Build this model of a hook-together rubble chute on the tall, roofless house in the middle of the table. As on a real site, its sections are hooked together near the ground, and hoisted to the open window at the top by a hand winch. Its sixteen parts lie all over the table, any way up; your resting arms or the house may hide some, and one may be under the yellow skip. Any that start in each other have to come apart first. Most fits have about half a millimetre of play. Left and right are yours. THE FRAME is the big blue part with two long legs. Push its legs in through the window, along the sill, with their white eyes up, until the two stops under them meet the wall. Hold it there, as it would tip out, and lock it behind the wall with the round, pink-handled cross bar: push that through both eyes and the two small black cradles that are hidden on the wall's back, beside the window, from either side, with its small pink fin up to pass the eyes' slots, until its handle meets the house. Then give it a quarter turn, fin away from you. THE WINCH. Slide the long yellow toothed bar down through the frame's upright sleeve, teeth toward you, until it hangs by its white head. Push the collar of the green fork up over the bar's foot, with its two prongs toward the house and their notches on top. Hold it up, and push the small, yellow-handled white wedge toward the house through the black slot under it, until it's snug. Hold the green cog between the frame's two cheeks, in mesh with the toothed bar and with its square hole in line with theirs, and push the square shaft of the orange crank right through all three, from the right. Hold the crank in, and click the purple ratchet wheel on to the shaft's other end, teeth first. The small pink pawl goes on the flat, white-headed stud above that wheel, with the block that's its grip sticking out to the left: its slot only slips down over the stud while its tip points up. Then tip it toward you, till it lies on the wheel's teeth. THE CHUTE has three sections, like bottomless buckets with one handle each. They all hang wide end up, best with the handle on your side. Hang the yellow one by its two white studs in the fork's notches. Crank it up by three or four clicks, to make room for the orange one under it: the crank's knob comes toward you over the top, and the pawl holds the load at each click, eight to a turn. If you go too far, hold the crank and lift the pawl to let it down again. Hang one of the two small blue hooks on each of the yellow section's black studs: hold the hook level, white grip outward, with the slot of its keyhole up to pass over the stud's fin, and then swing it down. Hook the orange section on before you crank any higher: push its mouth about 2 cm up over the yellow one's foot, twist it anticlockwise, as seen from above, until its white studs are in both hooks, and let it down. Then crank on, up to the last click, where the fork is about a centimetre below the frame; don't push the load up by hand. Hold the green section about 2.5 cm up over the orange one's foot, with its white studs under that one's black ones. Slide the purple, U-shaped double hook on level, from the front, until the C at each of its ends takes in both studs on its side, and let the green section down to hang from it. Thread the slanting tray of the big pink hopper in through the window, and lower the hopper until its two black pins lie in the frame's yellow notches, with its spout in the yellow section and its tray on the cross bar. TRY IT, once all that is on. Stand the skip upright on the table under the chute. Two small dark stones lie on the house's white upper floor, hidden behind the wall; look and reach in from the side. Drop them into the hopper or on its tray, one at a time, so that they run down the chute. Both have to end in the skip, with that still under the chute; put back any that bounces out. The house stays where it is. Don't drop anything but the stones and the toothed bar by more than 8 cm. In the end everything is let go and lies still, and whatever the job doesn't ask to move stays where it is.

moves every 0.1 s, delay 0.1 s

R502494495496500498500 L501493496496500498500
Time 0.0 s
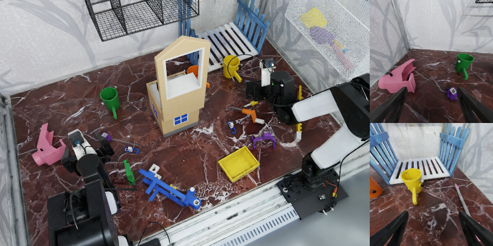C559 R564698414483541589598495521092 L416691344449522583585499552092

R505487489493500497500 L503486492493500497500
R504463488494500498500 L507462491493501496500
R500441490497499500500 L510449493492502496500
R489442477491494498500 L530460492480507490500
R480456461482489496500 L549480491467513485500
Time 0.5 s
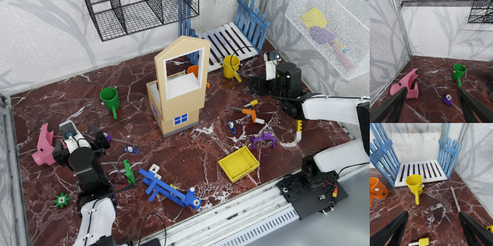C559 R564684411483543589597494522092 L417671343449519584586499552092

R476472444474486492500 L562499481457516482500
R479481436470486490500 L565507468451516482500
R486484431470486489500 L564505453450515483500
R492482428471487489500 L562497443452515485500
R499480426473488489500 L555496435454513488500
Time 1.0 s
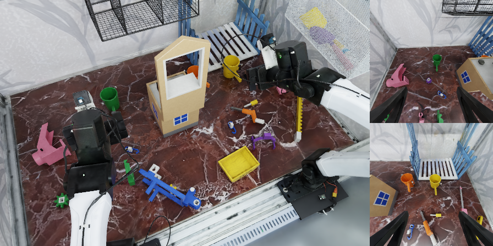C559 R553665394471562573591495541092 L440653341473553580595500532092

R502476425474488489500 L548499430455512490500
R508476426475489488500 L538499440464510493500
R512476428476490488500 L528493454474508496500
R509480443482491490500 L515500467483504498500
R506482457488493493500 L507504478488501499500
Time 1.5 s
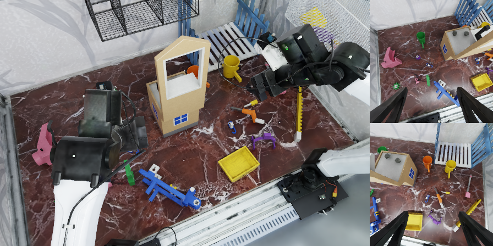C559 R549650370466579550582498558092 L457644327492580560599499515092

R506491474492496495500 L501508485491499499500
R506497485495499497500 L501505490494499500500
R506501492497500498500 L501502494497500500500
R504500495 L501500495
R502499496 L500499497
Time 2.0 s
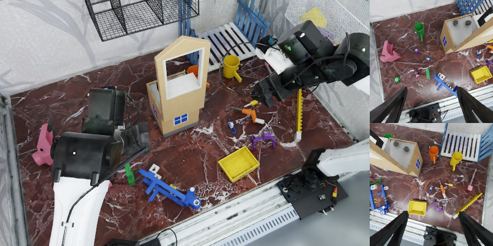C559 R550647362467585542578499562092 L458646323493584553599500514092

R502498496 L500499498
R502498497
R501497498
R500497499
R500497499
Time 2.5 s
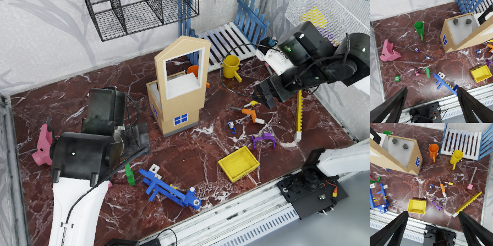C559 R551647362468585541578499562092 L458645322493585552599500514092

R500497500
R500498500
hold
hold
hold
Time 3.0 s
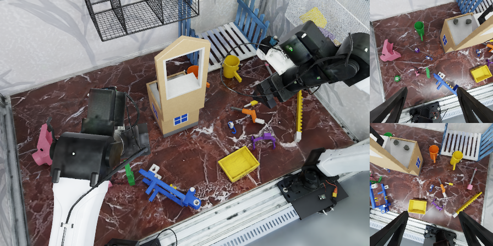C559 R551647362468585542578499562092 L458645322493585552599500514092

hold
R497505514503500503460 L503509498499490498460
R493511528506500507460 L506519496498479496460
R497525543508503508463 L515534492495471495462
R500534552510504508483 L518544489493465495483
R504537555512504508491 L522550487494462495491
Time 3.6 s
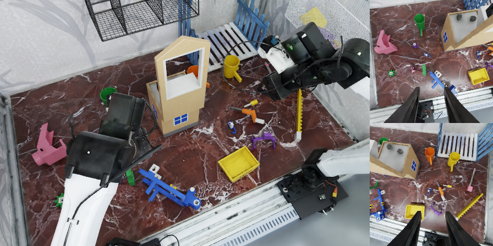C559 R552651367466583545581501559045 L463650321491586550597497524045

R507536556514503508500 L522553486494459495500
R511534555515503508500 L522553484495457496500
R514533554516503508500 L523550484497455496500
R518533551517503508500 L521549482498456497500
R522532549518503507500 L520547480498457498500
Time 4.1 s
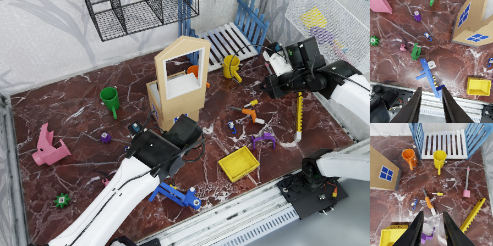C559 R562673386469578555589502546036 L478672315480593532578495562037

R526532545519503506500 L512539482499466502500
R529531543519503505500 L506532484498475505500
R533533539519504503500 L498520488499484505500
R536533535519504503500 L494510492499490504500
R539530529520504502500 L491505494499494504500
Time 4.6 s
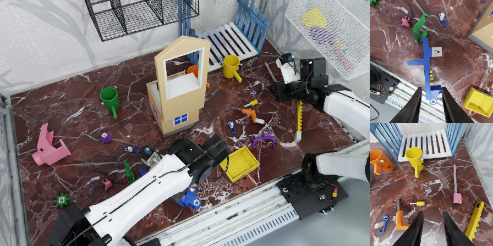C559 R575691398473570566593503536036 L486684310472593523556497583037

R541526526521504501500 L491504495498497504500
R535524517517504500500 L491504495498498505500
R530523509512504499500 L491504495498499505500
R516509507510501499500 L491503495498499505500
R507498507509499499500 L492502496498500504500
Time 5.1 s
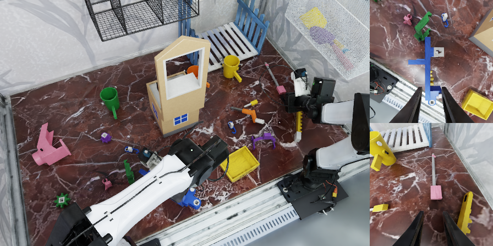C559 R593710402481563576597502522036 L485685310471593522552495586037

R500492506508498499500 L493501497498500504500
R499496503505498499500 L495500497498501503500
R500500500503498499500 L497500498
R500502499 L498500499
R500503498
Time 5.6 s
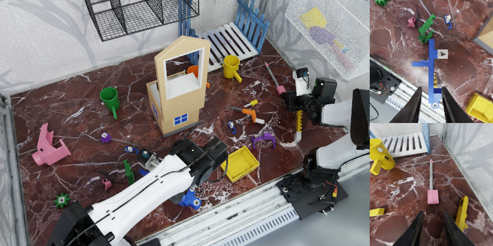C559 R594708405481557580597500523036 L484685309468593520551499586037

R500503498
hold
hold
hold
hold
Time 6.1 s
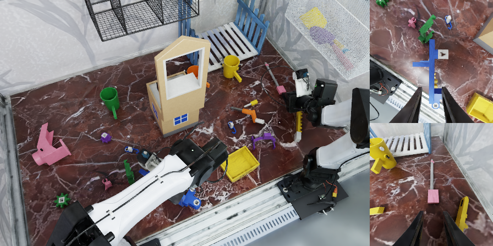C559 R594709404480557580597499524036 L484685309468592520552499586037

hold
R499500504 L499502501
R499500508500502500500 L497505502500499500500
R498500511 L498505502
R500498515502502499500 L500502503
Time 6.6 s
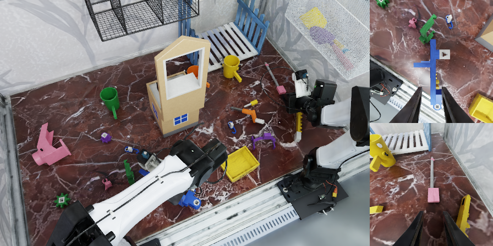C559 R594711404480558579597500524036 L483686308467592519552501585037

R500496518504502499500 L503501506503500498500
R501495519504503499500 L504500508503500497500
R500496518504503500500 L503507510504500497500
R500496518503503500500 L501512512504500497500
R500497518503503500500 L498517511503500497500
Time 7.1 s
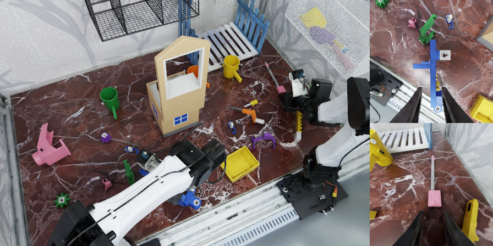C559 R593713407480558579597500525036 L482688308467592519553501585037

R500499517502503500500 L498518512503500497500
R500501515 L499516511503500497500
R501503514 L500514510503499497500
R501504509499502500500 L501508508503499497500
R501505504497502500500 L501504506503498498500
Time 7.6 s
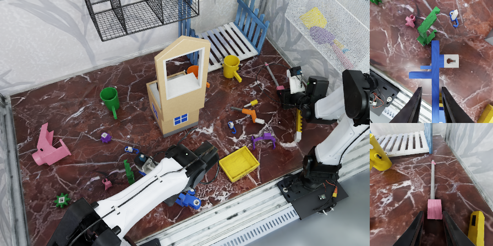C559 R592713412479556581597499526036 L479695309466592518553502585037

R501505500497502500500 L502501505502499498500
R501505500496502500500 L502500505502499498500
R501505500496502500500 L502500505502499498493
R501505500497502500500 L502499505502499498493
R502504500497502500500 L503499505503499498490
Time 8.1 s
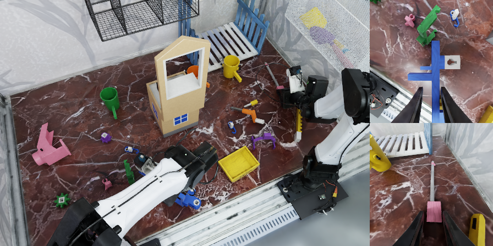C559 R592713413479555581597499526036 L479695310466592519553502585032

R502504500497502500500 L504499504502500498494
R501504500497502500464 L504499503502500498472
R501504499497502500464 L503499502502500499474
R501502499498502500475 L502499501501500499488
R500502499498501500475 L502499501501500499488
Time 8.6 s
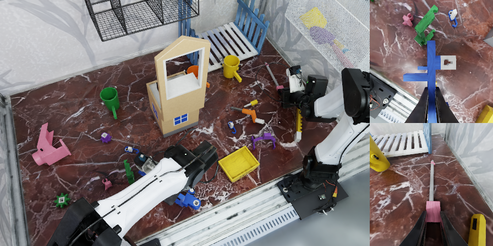C559 R592714413480556580597499525025 L480695310467592520552500585012

R501503498499501500475 L502499501501500499488
R500499495496501500490 L499491498500500500490
R500496492494500500490 L497484497499500501490
R500496491494500500490 L497482496
R500486495498500500490 L500476499
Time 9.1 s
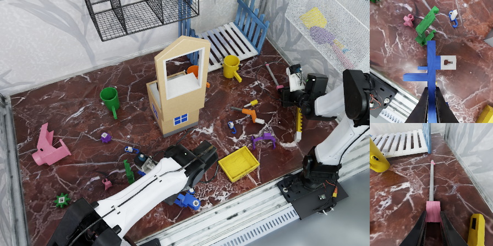C559 R592713413480558579597500524025 L480694310467592519552501585012

R500475501502500500490 L502473502502500499490
R500477503503500500490 L502478501
R500480505505499500490 L500485499
R499485506505499500490 L497491497
R499486506506499500490 L497493498
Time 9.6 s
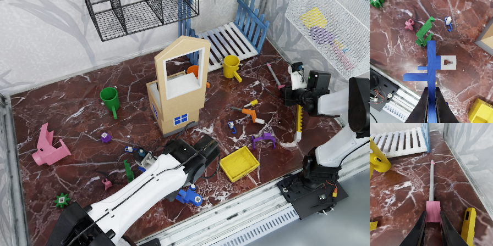C559 R592710411482562576597501523025 L480689311468592521552499585012

R499484508507499500490 L498493499
R499483509508499500490 L499493499
R499483509507499500490 L500493499
R499485508507499500490 L500495500
R499488507505499500490 L500498500
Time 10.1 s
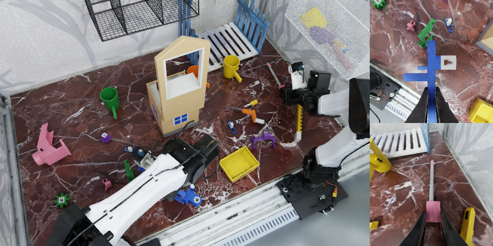C559 R592709411482561577597500523025 L480687311468592520552499585012

R499492505504499500490
R499496503
R499498501
hold
hold
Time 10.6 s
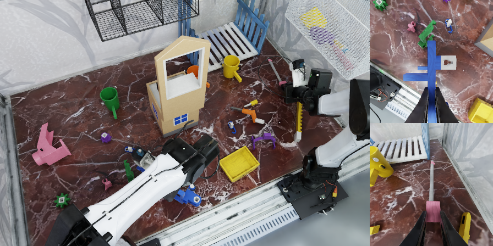C559 R592706413482557580597499523025 L480687311467592521552499585012

hold
hold
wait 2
R486494494502489498490 L511497509504502490490
R471487488504479497490 L522495518509504480490
R460475485510470494490 L531487525516506469490
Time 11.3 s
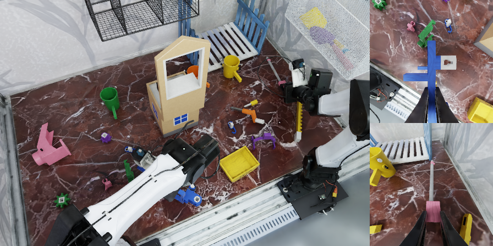C559 R591705413478556580596498527025 L481687311470593522552496585012

R453470483514465492490 L535482529520508463490
R456468484518465490490 L535479529521510462490
R460468485520466488490 L537476530523512463490
R465468486522467487490 L538470531525514463490
R467465487524468487490 L538464530527515464490
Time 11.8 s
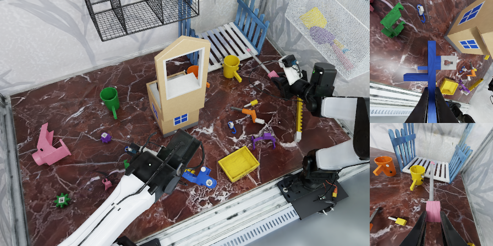C559 R576689409452539579578478559025 L488679319508588546547456577012

R468463488526469487490 L536457529530516464490
R468462487528469488490 L535451528533517465490
R469463486528470488490 L532446525535517466490
R471463484528470488490 L529439523537518467490
R472462483529471489490 L526434519540518468490
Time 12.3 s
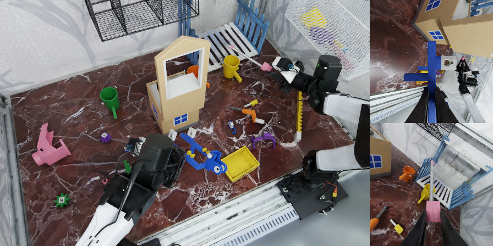C559 R566674406430523567549447569025 L494669326542562567530421554012

R473463482530471489490 L523429514542519469490
R474467480529472490490 L519427507544519472490
R476468479529472490490 L515424502546519473490
R478469478530473491490 L506441510536514481490
R480470478530474491490 L498458518526509488490
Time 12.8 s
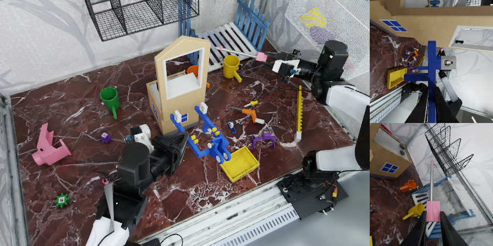C559 R557657401412509547519416550025 L496656332563520575507402520012

R485475477531477492490 L498467513519507493490
R490479477531479493490 L502474504515507496490
R494483479529482494490 L505474496514507497490
R495482482529484494490 L503472495515505497490
R488487484519489496490 L503475495513504498490
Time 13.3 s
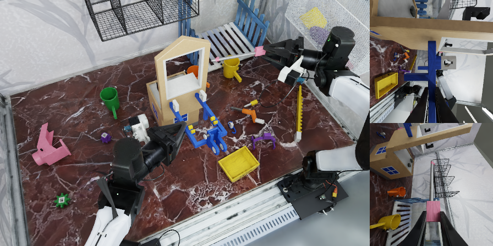C559 R553644393403501524501401511025 L495654337566510574502401512012

R481495485509493498490 L503477495512504498490
R483504489500496499490 L502479496511504498490
R491508496496499500490 L502483497510503498490
R498511503494502499490 L501488499508501499490
R500512504494503499490 L501493499505501500490
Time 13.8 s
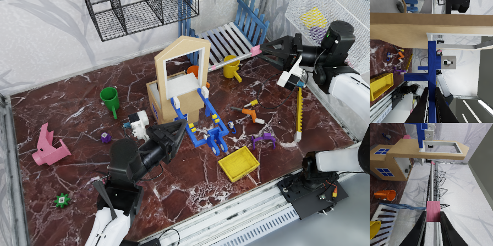C559 R548639388401500513499400493025 L496649336569503573500400504012

R500512504493503499490 L500496500
R500512504493503500490
R500511503493502500490
R500509503494502500490
R499504502496501500490
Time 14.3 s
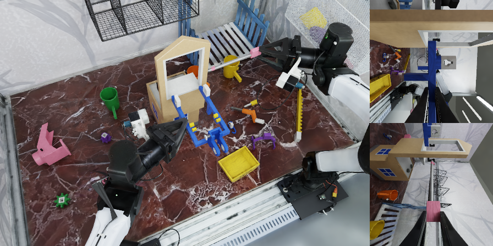C559 R548641388401501515499400496025 L496647335570500572500400500012

R499503502
R500502501
hold
hold
L499502503
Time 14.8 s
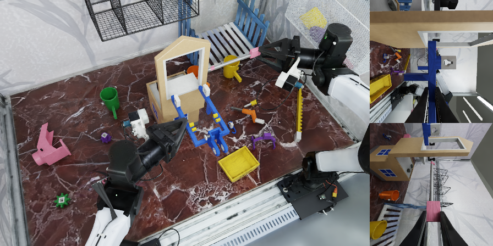C559 R548642388401501516499400499025 L496647335569500572500400500012

L497503506
L498503505
L499500503
L502496500
L502496499
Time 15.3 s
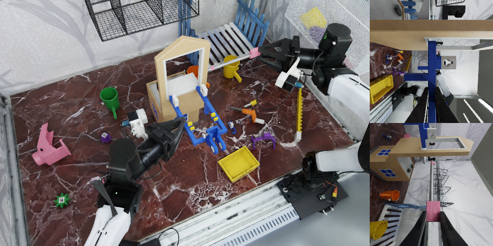C559 R548642389401501516499400499025 L495649337568502573501400502012

L502496499
L502496499
L501497499
L501497500
L501498500
hold
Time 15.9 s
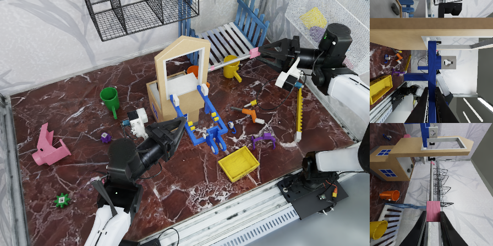C559 R548642389401501516499400499025 L495648337569501572500400501012

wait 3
L500498501
hold
L500498501
L500498501
L500498501
hold
hold
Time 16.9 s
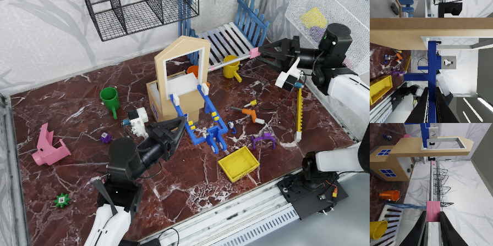C559 R548642389401501516499400499025 L495648337569501572500400501013

hold
L500498500501500499490
L500497500
L499498501
L499500502
L498500503
L498500503
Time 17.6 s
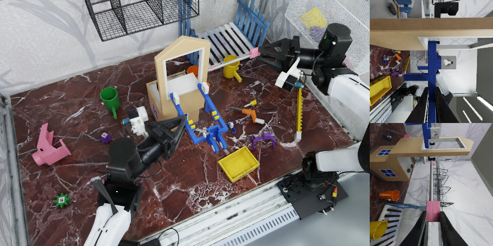C559 R548642389401501516499400499025 L495647338569500572500400499013

L498499504
L498499504
L497500505
L496502506
L497501505
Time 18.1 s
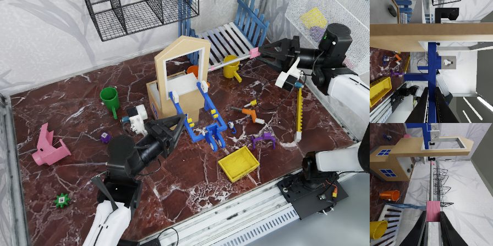C559 R548642389401501516499400499025 L495647339570500572500400499013

L498501504
L499501504
L499501504
L499501504
L499501504
L499501504
L499501504
L499501504
L499501504
L499501504
L499501504
L499501504
L498500507
L497498510
L495498513
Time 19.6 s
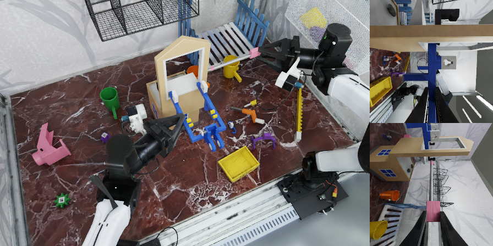C559 R548642389401501516499400499025 L494647339571499570500400499013

L494496515
L494495517501497499490
L493496520501496499490
L492496521501494499490
L492496523501492499490
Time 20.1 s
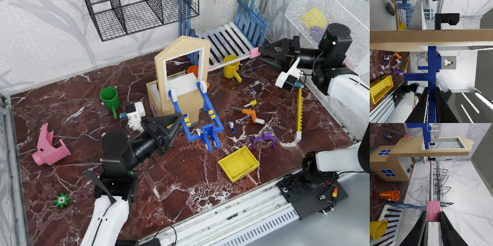C559 R548642389401501516499400499025 L493647340574499567500400499013

L492497525500491499490
L491497527499490499490
L491497527499489499490
L492497527499489499490
L492498525499488499490
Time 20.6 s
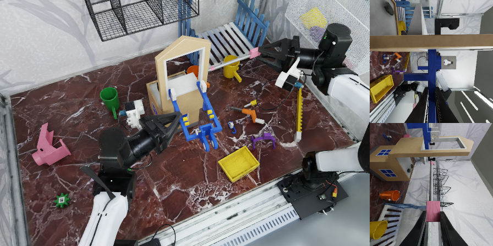C559 R548642389401501516499400499025 L492647340576499565500400499013

L492498525500488499490
L492498524500488499490
L492498524500488499490
L492498524500488499490
L492498524500488499490
L492498524499488499490
L492498524499488499490
L492498524499488499490
L492498524499488499490
L492498524499488499490
L492498524499488499490
L500500500500500500490
hold
L502499497
L503502498
L502504500497494500490
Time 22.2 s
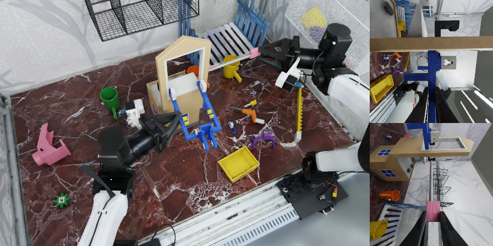C559 R548642389401501516499400499025 L492647341576499564500400499013

L501506502495488499490
L503506500496488499490
L503506499497490499490
L503506498498493499490
L503505497498494499490
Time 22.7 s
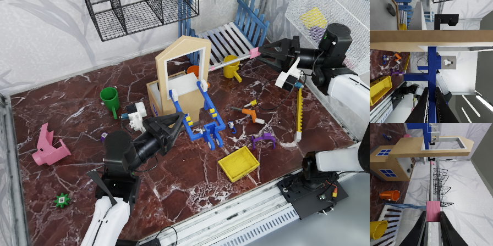C559 R548642389401501516499400499025 L494647340572500570500400500013

L502505498498496500490
L501505499498497500490
L500507499498498500490
L500507499498498500490
L500507499498498500490
L499507499498498500490
